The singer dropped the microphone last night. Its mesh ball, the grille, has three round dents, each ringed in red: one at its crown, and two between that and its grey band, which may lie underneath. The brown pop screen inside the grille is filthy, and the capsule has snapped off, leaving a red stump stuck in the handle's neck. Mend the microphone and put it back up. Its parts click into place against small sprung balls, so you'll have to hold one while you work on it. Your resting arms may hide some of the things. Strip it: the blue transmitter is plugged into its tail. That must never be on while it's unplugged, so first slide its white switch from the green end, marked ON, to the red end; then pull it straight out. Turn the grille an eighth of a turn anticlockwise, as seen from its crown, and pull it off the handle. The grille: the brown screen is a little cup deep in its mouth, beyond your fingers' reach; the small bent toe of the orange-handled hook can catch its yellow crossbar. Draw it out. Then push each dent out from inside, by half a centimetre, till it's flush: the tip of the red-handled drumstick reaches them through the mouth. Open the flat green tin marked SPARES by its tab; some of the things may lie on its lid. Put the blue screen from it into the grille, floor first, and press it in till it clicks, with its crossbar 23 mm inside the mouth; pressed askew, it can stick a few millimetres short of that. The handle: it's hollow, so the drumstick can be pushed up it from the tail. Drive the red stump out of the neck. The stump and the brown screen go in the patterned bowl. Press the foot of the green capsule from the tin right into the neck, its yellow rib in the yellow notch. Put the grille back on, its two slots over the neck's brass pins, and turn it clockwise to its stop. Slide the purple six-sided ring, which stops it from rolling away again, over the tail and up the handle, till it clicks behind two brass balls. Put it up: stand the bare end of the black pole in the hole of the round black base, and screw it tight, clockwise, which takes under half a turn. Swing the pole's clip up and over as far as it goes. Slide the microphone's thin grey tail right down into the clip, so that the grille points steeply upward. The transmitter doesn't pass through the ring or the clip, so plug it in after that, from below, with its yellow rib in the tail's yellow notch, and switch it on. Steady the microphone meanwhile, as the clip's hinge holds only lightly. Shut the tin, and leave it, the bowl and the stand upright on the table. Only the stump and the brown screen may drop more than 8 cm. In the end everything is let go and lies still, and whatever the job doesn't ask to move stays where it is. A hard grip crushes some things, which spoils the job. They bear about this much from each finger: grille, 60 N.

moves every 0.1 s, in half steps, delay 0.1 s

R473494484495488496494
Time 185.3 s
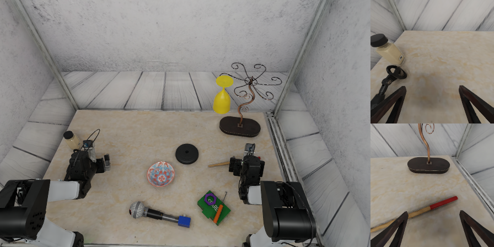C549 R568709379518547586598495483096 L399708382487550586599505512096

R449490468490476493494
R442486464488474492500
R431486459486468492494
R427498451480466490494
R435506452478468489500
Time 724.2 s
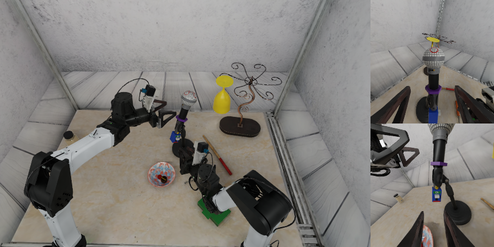C549 R498683375455502589582539541037 L486650401586516549551484416080

hold
hold
hold
hold
hold
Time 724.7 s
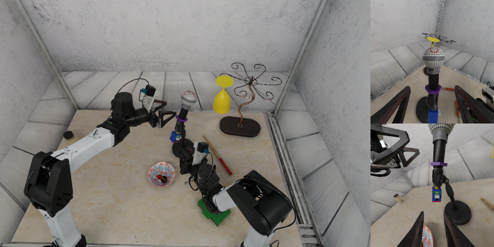C549 R498683375455501589582539541037 L486650401586516549551484416080

hold
hold
hold
hold
hold
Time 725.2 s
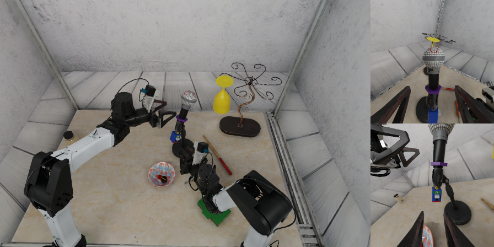C549 R498683375455501589582539541037 L486650401586516549551484416080

done
